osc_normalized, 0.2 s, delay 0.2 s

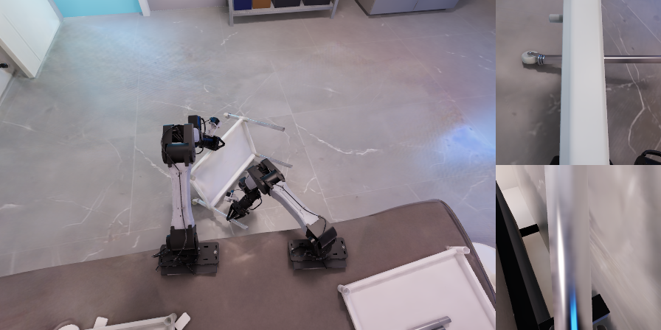R 232 101 96, -57 72 -39, 6 -44 -89, 23. L 546 129 303, 38 -60 -71, -59 -74 32, 24. Camera -200 37 1266, 54 -3 -84, -5 -100 0

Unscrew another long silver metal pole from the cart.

[0.001, -0.002, -0.001, -0.006, -0.002, -0.003, 1.00, 0.000, 0.000, 0.000, 0.000, 0.000, 0.000, 1.00]
